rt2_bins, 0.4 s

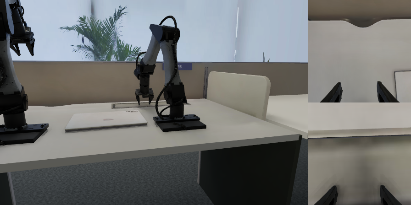R 372 -231 17, 40 -5 -91, -4 -100 4, 63. L 250 345 303, 49 -1 -87, -1 -100 0, 52. Camera -734 -39 252, 95 -22 -20, -22 -97 0

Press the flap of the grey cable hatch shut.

0 99 131 195 132 132 133 84 128 128 128 128 128 128 113
